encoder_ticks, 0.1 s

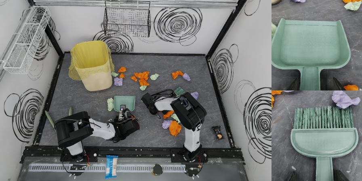R joints 38 112 54 -30 56 93, 326 -225 15, 53 -63 -56, -80 -60 -8, 51. L joints -68 97 33 4 -48 -54, 229 62 26, 82 -5 -58, -4 -100 4, 44. Camera -156 12 986, 51 -2 -86, 0 -100 2
2485,3323,2660,1711,2683,3103,51,1271,3152,2428,2097,1503,1437,44

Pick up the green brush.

2483,3333,2654,1686,2708,3101,50,1275,3159,2421,2089,1487,1447,44
